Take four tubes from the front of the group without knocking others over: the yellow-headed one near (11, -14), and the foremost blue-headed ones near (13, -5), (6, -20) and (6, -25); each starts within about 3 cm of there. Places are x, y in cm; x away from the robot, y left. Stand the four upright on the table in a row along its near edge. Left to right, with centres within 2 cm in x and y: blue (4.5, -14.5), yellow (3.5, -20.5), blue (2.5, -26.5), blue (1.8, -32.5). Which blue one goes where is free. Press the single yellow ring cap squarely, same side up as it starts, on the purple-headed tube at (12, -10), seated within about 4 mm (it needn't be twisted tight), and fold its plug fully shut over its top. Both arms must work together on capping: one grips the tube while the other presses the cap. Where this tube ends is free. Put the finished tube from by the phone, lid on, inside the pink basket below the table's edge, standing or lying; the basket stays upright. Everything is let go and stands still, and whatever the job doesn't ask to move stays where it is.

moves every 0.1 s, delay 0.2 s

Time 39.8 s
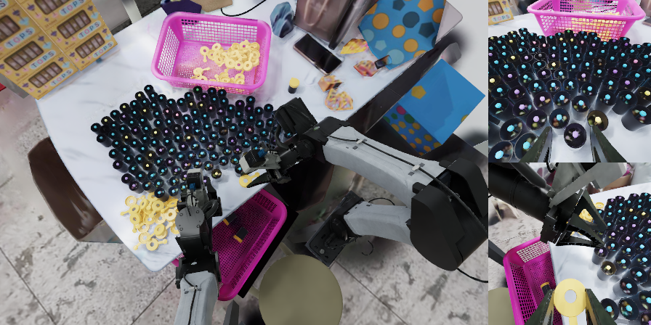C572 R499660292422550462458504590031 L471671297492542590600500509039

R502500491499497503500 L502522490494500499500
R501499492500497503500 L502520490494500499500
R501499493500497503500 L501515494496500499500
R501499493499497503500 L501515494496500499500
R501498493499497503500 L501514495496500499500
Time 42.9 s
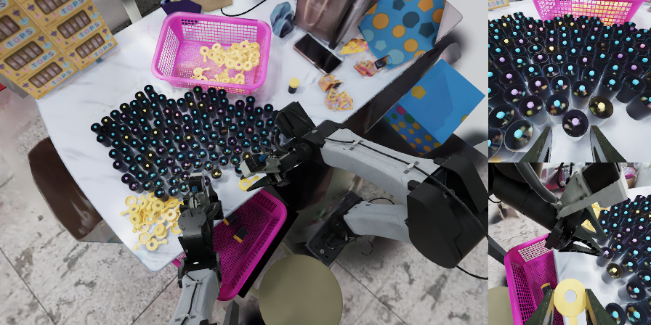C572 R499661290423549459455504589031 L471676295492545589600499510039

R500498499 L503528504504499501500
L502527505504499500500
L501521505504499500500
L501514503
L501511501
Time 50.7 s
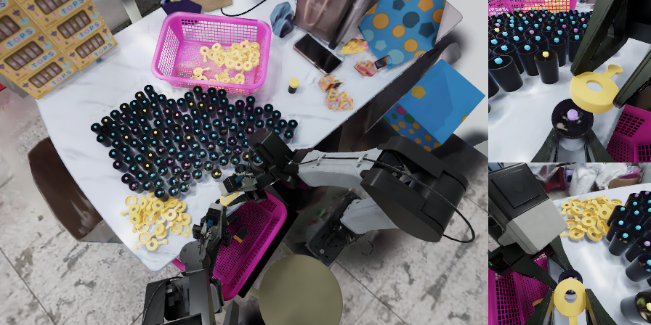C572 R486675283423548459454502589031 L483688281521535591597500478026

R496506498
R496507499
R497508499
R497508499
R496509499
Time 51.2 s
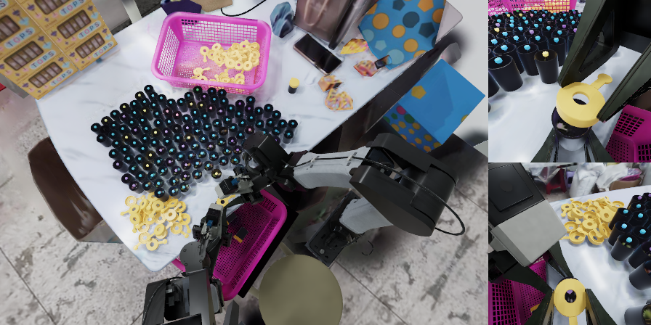C572 R484676281422547458453502588031 L483688281521535591597500478026

R496508499
R498508501501502495500
R498507502503502492500
R499507503505502490500
R500500500500500500500
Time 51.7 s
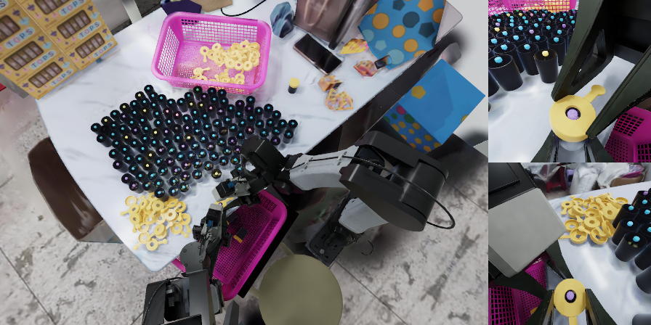C572 R483678280424549458454504588031 L483688281521536591598500478026

R500500500500500500500
R501502499
hold
hold
R501501500499500498514
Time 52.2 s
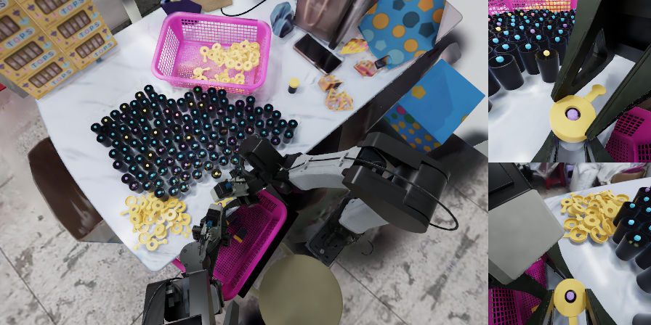C572 R482678280424551459454503589031 L483688281520536591598500478026

R501501500499500498514
R499499501500500500508
hold
hold
hold
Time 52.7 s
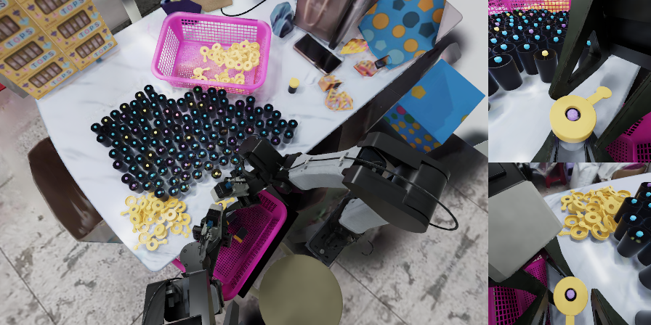C572 R483679280425552459454505589044 L483688280521536591597499478026

R505493503500498502500
R511488506501497504500
R515483511502497505500
R514478514505497508500 L499499501
R512474521508498510500 L499499501
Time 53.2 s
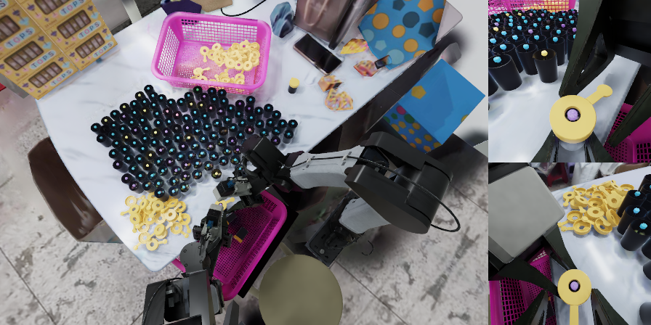C572 R487680281427553457455510589044 L484688280521536591597499477026

R510472526510498511500
R512489521507498509500
R514506513505497507500
R506516503503497504500
R500521495501498501500
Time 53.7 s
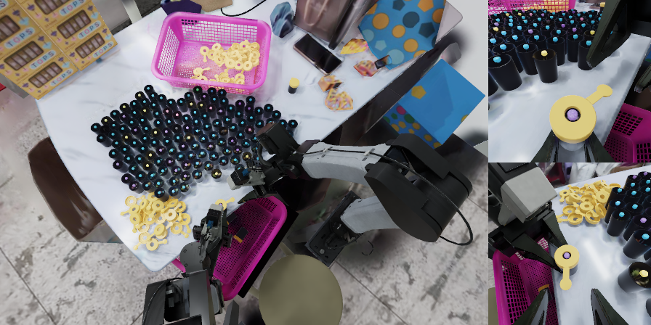C572 R494677288425552460456506590044 L484688280521536591597499477026

R497514495
R498510495
R500505498
R501503499
hold
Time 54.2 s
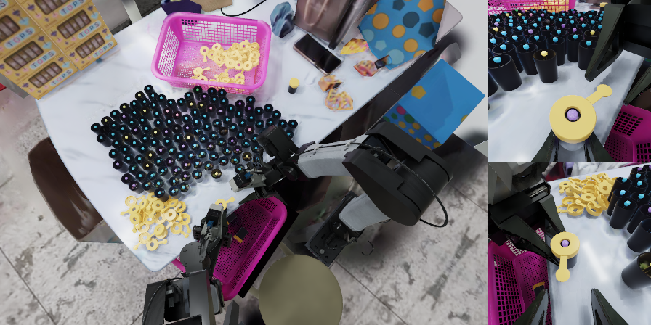C572 R493683287425551459454504589044 L484688281521536591597499477026

hold
hold
hold
hold
hold
hold
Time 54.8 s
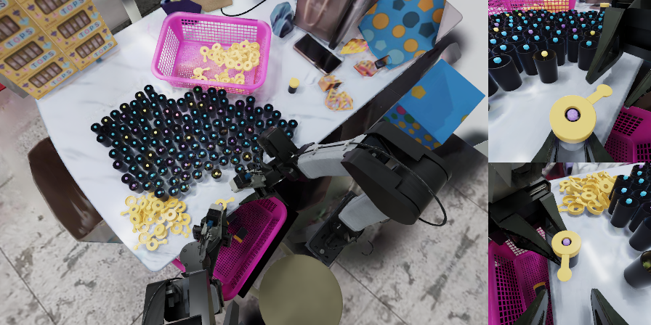C572 R494683287425551459455505589044 L484688281521536591597499477026

hold
R500500501501500499460
R500500501501500499460
R499499501501500500480
hold
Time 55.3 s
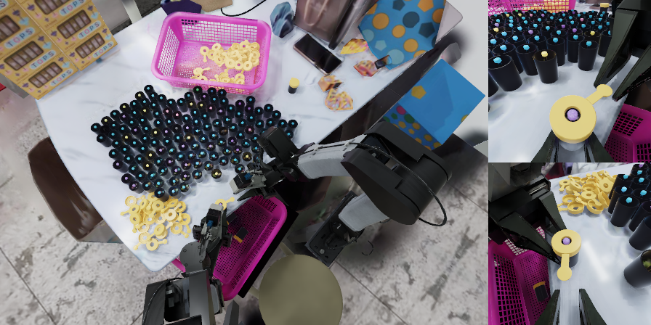C572 R494684287425552459455504589000 L484688281521536591597500477026

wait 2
R497494498502500502500
R495491495504500504500
R493484492501500506500
R492479490497499508500
R490477493496499507500
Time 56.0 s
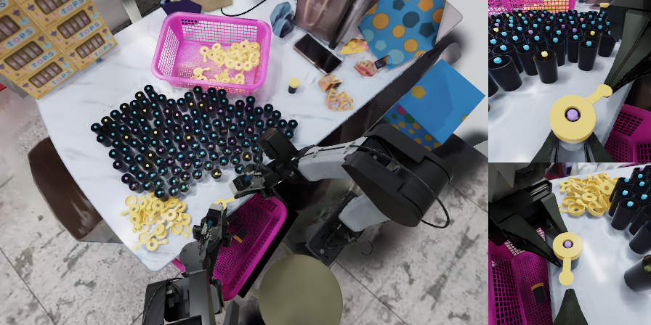C572 R492682285423551460454500589000 L484688281521536591597500477026

R489476494496499506500
R487473496498499507500
R485470499499499508500
R482476501500500506500
R479481504501502504500
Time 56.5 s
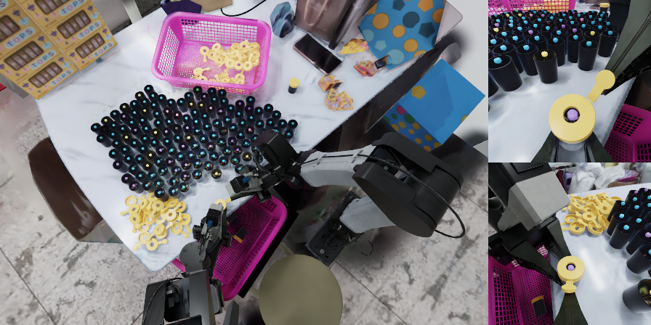C572 R489676283421545459454500589000 L484688281521535591597500477026

R478488503501502502500
R479495501500502500500
R484505499499502498500
R490512499498502497500
R495513500498502497500
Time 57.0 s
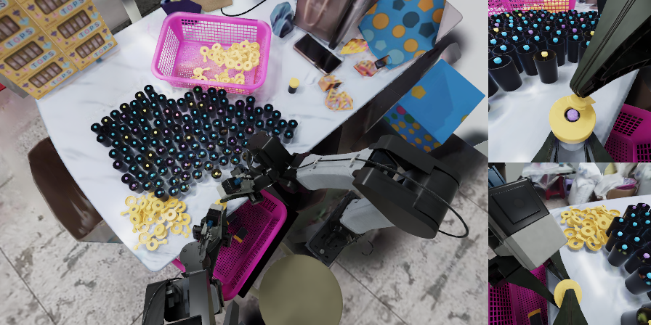C572 R483674281420543458453500588000 L484688281521535591597500477026

R500515500498502497500
R502514500499502497500
R504514500499502496500
R505513500499503495500
R505513500499503495500
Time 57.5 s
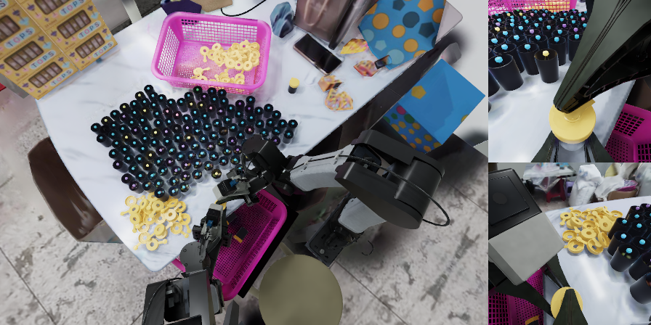C572 R481676281419541457453499588000 L483688281521536591598500478026

R504497505501502497500
R503480511504501500500
R513473516506501500500
R520469520508500502500
R518463524512499507500
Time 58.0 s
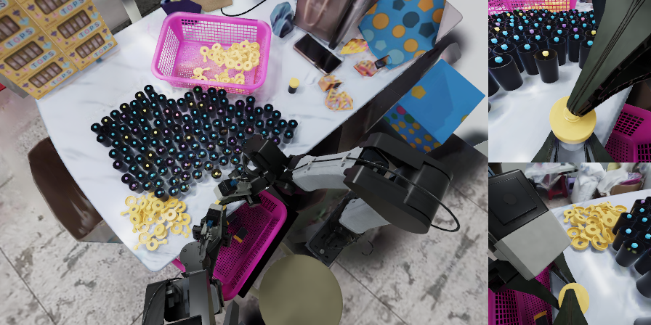C572 R485675280422546457454507589000 L483688281521536591598500478026

R513459523514496511500
R507466518513495511500
R503473513511495510500
R502496502505497503500
R501514495500500496500
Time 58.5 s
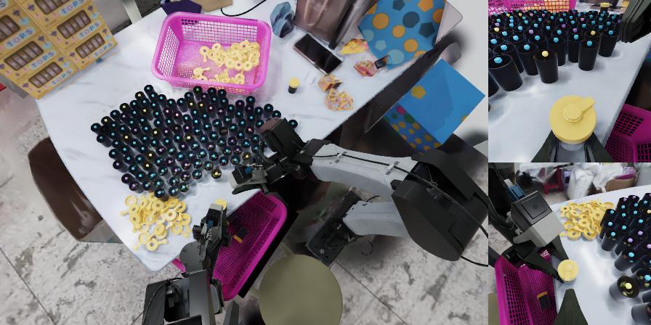C572 R493667286422548460455501589000 L483688281521536591597500478026

R501514495499501496500
R502513496498501496500
R501505500
hold
hold
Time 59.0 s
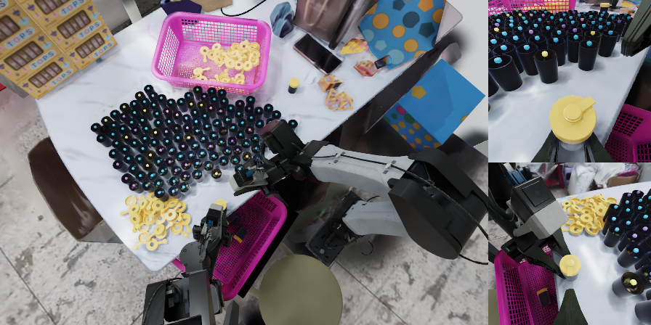C572 R493670286423550460455502589000 L483688281521536591597500478026

hold
R505497509500509498540 L495491490501501501523
R509493518501517496540 L491483481503502503523
R516494523499526490525 L492470476493493500514
R520498525496532485500 L496465476480483496500
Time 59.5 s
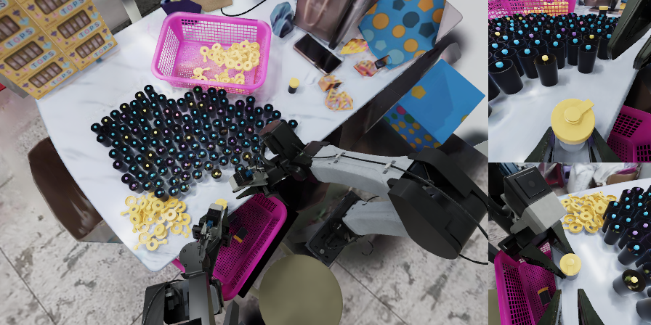C572 R494670286422552464460503591039 L482683280521532592597501477047

R521503523494535482500 L491450491481473497500
R520504524495537482500 L482445506484466498500
R517496531497539484500 L467468519482459497500
R516491535499540485500 L460489521480455496500
R516490538500541485500 L456502522480453495500
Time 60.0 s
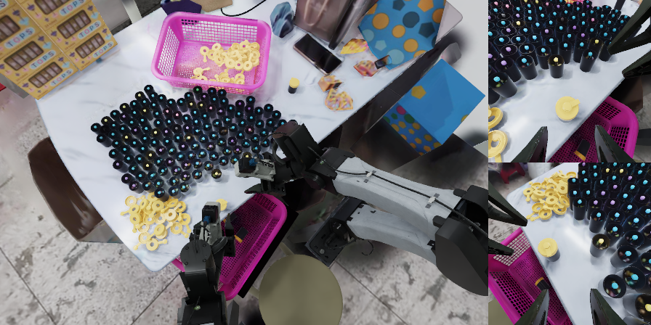C572 R501669294426567493499510599042 L482668275504561579600491503047

R516485541501541486500 L455508521480453495500
R516486542501542486500 L450506522482451495500
R515487543501542486500 L447504522483450496500
R513492539502538488500 L450504519487455497500
R512495535503533489500 L452505516490460498500
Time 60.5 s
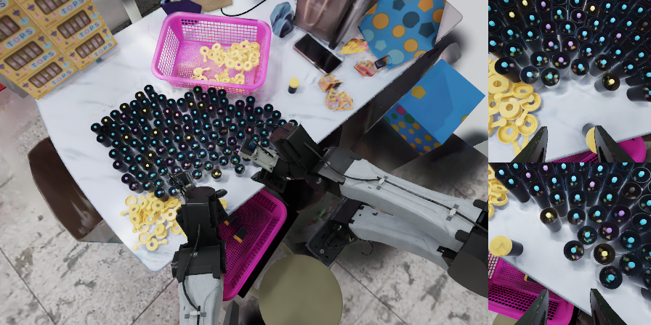C572 R508670304448583519546508588042 L469668284474584548583493556047

R512506524503525492500 L463511510493470500500
R511514517503518494500 L474516508495479501500
R508509511503511497500 L493524501495490502500
R508507506502506497500 L506528498496497502500
R505501504502503499500 L506524496496499503500
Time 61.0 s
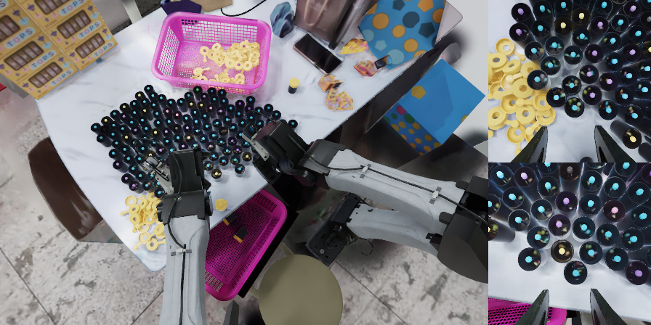C572 R511674311466588532570501572042 L458669290465588531559495580047

R503500504502502499500 L503525490493499502500
R503499503 L499523488492498502500
R502499504 L496522488492498503500
R502499504 L496522489493498503500
R502499504 L496522489492498503500
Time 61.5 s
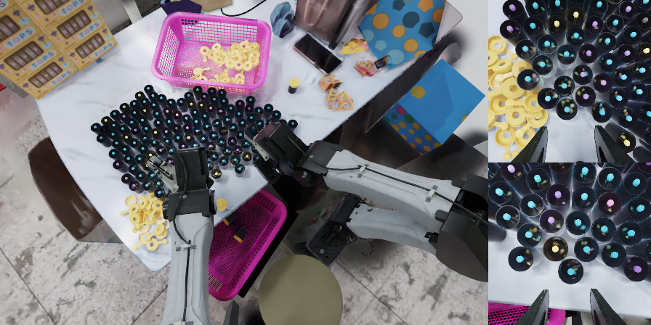C572 R512675311467589532571501570042 L460669291465587534560493580047

R502499504 L496522488492498503500
R502499504 L496522488492498503500
R502499503 L497522488492498502500
R501499502 L497522488492498502500
L497522488492498502500
L497522488492498502500
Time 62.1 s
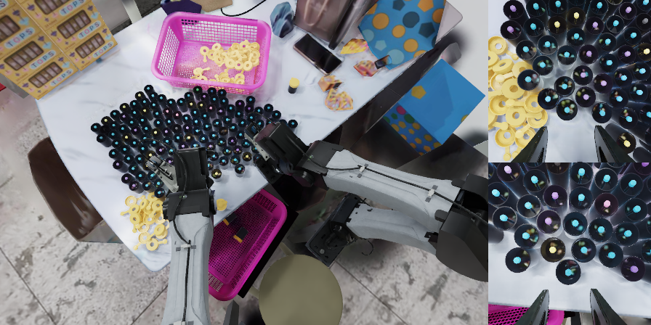C572 R512674312468588534572499570042 L460669291464587534559493580047

L497522488492498502500
L497520489493498502500
L498513493495499502500
L499505497
L499502499
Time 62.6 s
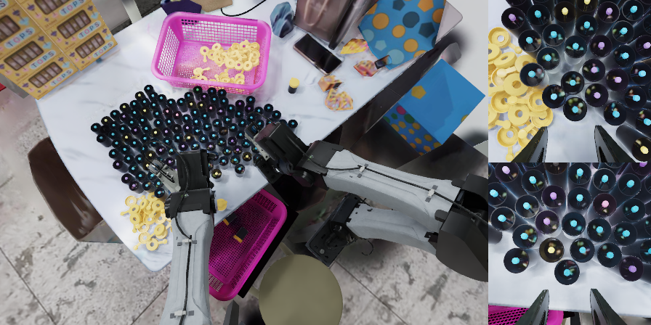C572 R513674312468588534572499570042 L459674289463588529558498581047

L500502499
L500502499
L500502499
L500502499
L500502499
L501502499
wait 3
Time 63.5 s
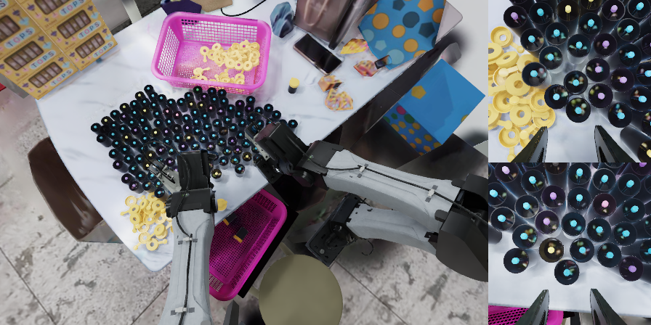C572 R513674312468588534572499570042 L459675289462588528558499581047

hold
R499505501 L499506501500500500491
R498510502 L499511503500500501491
R497520502 L498519506500500501495
R499528501 L498523508500499502500
R500528501498500497500 L498522507
R501524500498500498500 L498519506
R502518499 L498511505
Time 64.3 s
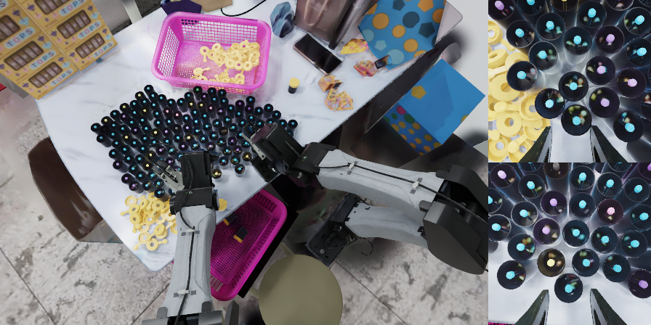C572 R510680314466587536572499570042 L459682291461588527558501582039

R503514498 L498506505
R503510498 L499502504
R503507498 L499500503
R503506498 L499499503
R503505498 L499498503
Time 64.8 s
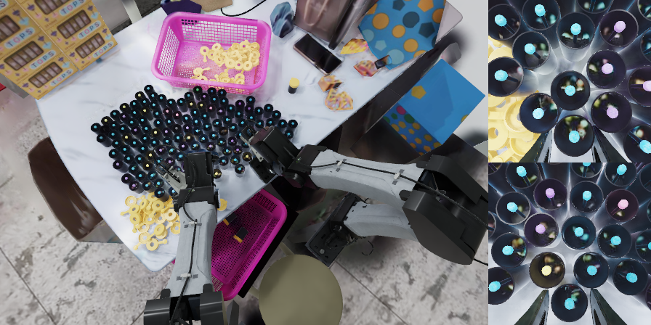C572 R509683315466587535572499570042 L459686291460588526558502582039

R503505498 L499499503
R503505498 L499499503
R503505498 L499499503
R503505498 L499499503
R503505498 L499498503
R502503499 L499499502
R501502500
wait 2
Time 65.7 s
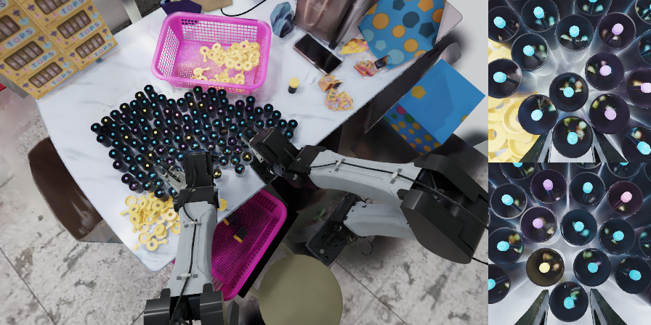C572 R510685314467588535572499570042 L458686292460588527558501582039

hold
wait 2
R500500499500500500479 L499499500500500501483
R500500499500500500479 L499499500500500501483
R500500500500500500490 L500499500500500500492
R500500500500500500495 L500500500500500500495
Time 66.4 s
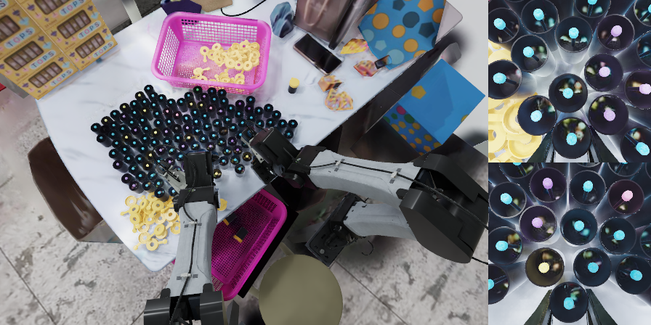C572 R510685314467588535572499570027 L458686292460587527557501582027

R500500500500500500495 L500500501500500500495
R500500500500500500495 L500500500500500500495
R503490497500500500505 L501474502502500500505
R505481495 L501449504504500500500
R516478488 L519436505505508500500
R520477487502502502500 L537427512509516500500
R526482496502502503500 L560444510509523499500
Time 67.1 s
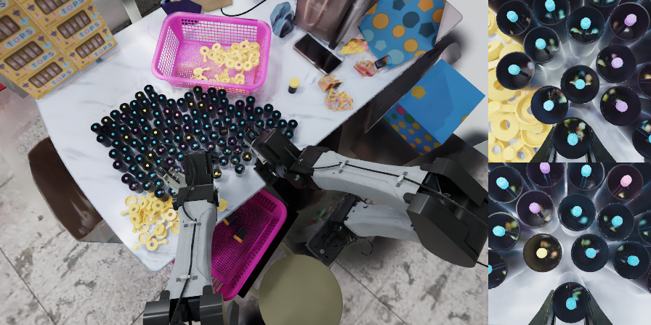C572 R514683311470590533572499570027 L459682288460589521558506581027

R533492506500503502500 L573469505508526497500
R535496515500504501500 L576486498504527497500
R533497516500503501500 L575494490501526497500
R523504516 L557514493499522498500
R514511516501497501500 L542532497499518497500
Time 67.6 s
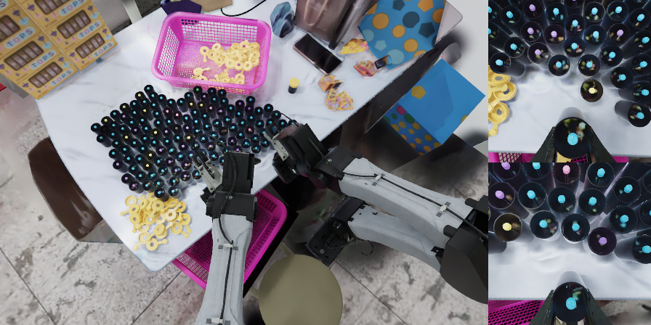C572 R527679315471588537579500561027 L487673290470588537580502559027

R504514510500494501500 L520535498498511498500
R500513502499494500500 L506535496495506499500
R497508498499498499500 L498521497498499500500
R497504499500502499500 L496508500502494501500
R499502500501503499500 L496501500502494501500
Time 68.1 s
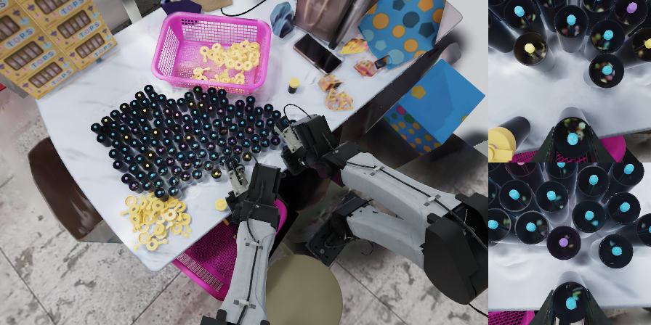C572 R531683320470588537579501562027 L497685290477588541587501548027

R500501500501503500500 L496500499501496501500
L497500499
L498500499
R499498501
R499498501
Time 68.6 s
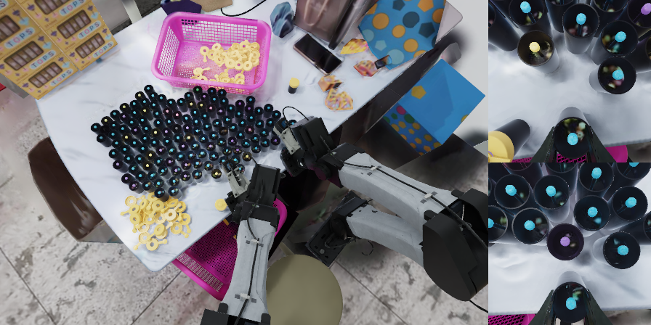C572 R530684319471588537580501560027 L495685291474587541585501553027

R499498501
R499498501
R499498501
R500498501
R500498501
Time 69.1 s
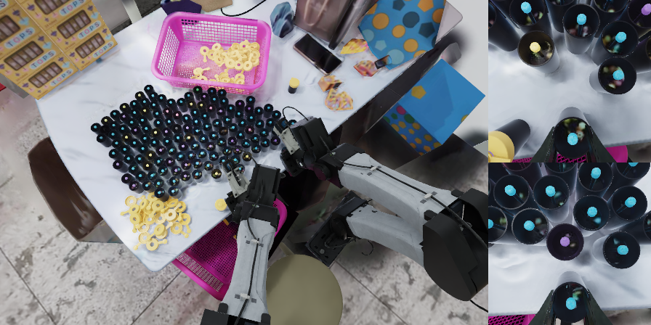C572 R530684319472588538580500560027 L495685291474587541585501553027

hold
R500498501
hold
hold
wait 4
R500486502501500500517 L502474500502500500514
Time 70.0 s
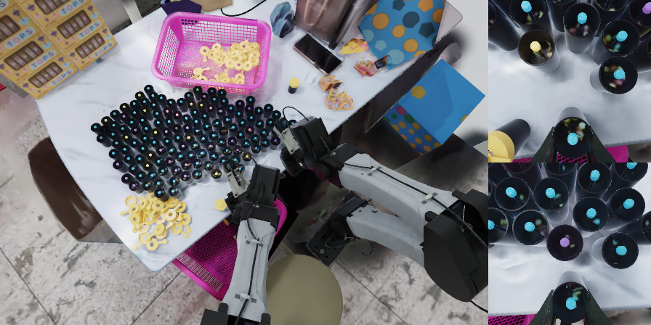C572 R530684319472588538580500560027 L495685291474587541585501553027

R500471503503500501517 L504449500503500499514
R500460502504500502510 L497425498506499499508
R498455503505500503500 L492404503512500497500
R492462498503504502500 L479422484511502497500
R485468494502507502500 L466450465506503497500
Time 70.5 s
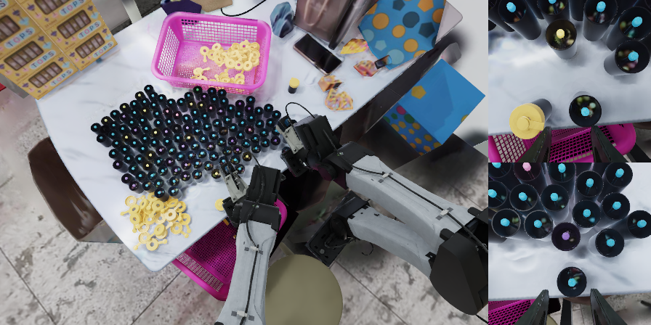C572 R532676318471588539580500560042 L494673283472590534585506553040

R477481493500513501500 L456471450501504498500
R474491495499519500500 L455479447499505498500
R473496496499523499500 L458475451501506498500
R474496497500526500500 L459472452503506498500
R474494498501527501500 L461473453503507498500
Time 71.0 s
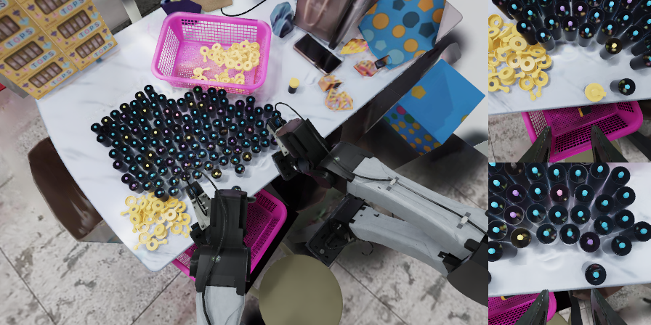C572 R522671312476589539584499554042 L475658264473589537583503555040

R472491499502527502500 L461474453503507499500
R471492499503526502500 L461469457505508500500
R470493498503526503500 L460462460507509502500
R466492499504525504500 L461465461506511502500
R463490499504524505500 L461466463506512503500
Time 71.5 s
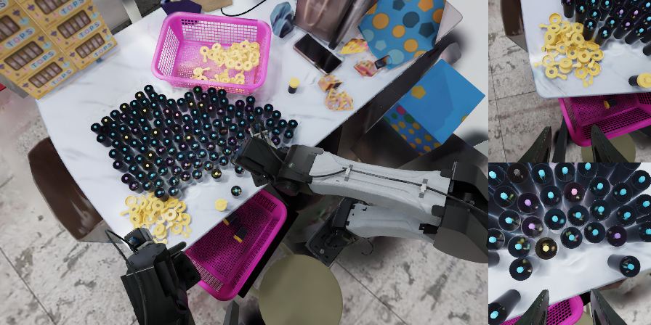C572 R510670308490589543595496531042 L455648241471588537580501559040

R468495501504521505500 L464485477507514503500
R475501502503517504500 L468505489507516502500
R491511502502512501500 L480512499506516501500
R501518501502508499500 L492517502503514499500
R504514501502505499500 L500507506502508500500
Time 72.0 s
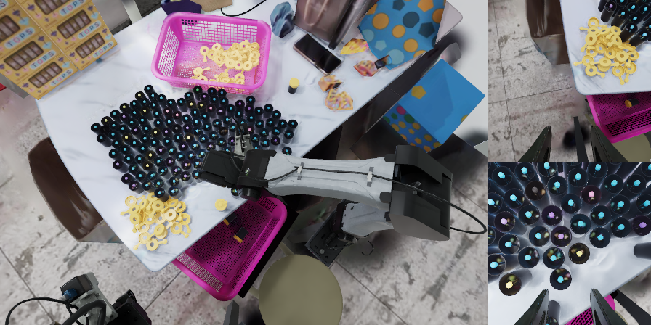C572 R499671306497588546600499510042 L437648227473588539582500557040

R506512500501503497500 L502500507502502501500
R505508501501501496500 L503498506
R503506501501501497500 L502498505
R503506501502501497500 L501496504
R503506501502501497500 L500496505
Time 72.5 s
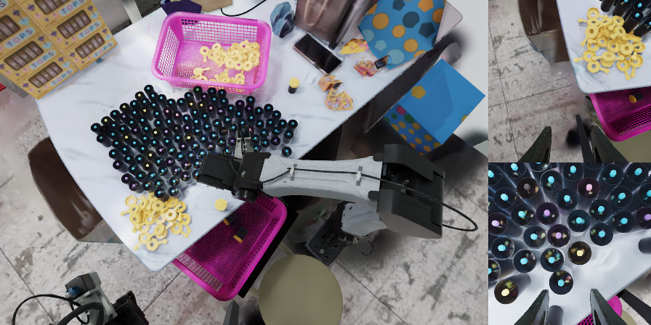C572 R499673306497588547600500506042 L437651227475588539584500554040

R503506501501500497500 L500496505
R503506501501500497500 L501496505
R503506501501500496500 L501496505
R504506501501500496500 L501496505
R503506501501500496500 L501496505
R503506501501500497500 L501496505502502500500
R503506501501500497500 L501496504502502500500
R504506501501500497500 L501496504
R504506501501500497500 L501496504
R504506501501500496500 L501496504
R503505501501500497500 L501496504
R503505501501500497500 L501496504
R503505501501500497500 L501496504
R503505501501500497500 L500496504
R503505501501500497500 L500496503
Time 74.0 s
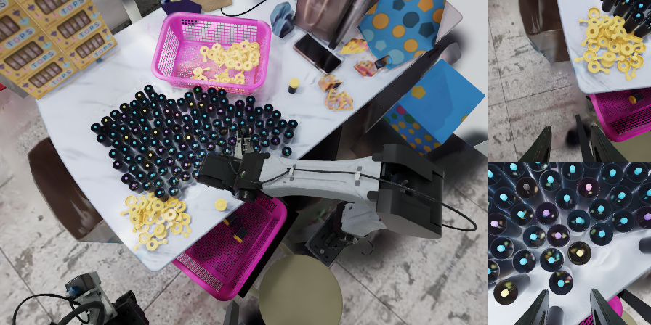C572 R499673306497588547600500506042 L437651227474588540584500554040

R503505501501500497500 L499496503
R503504501 L499496502
R502502500 L499496502
L499496502
L499496502
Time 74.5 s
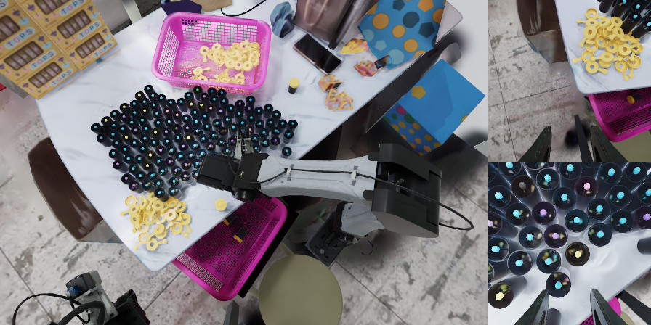C572 R500674307499588548600498505042 L438651228475588540584499554040

L499496502
R499506500 L499496502
R497512500 L499496501
R495519499 L498496501
R495523499501500499500 L498496501
R496522499 L498496501
R497518499 L498496501
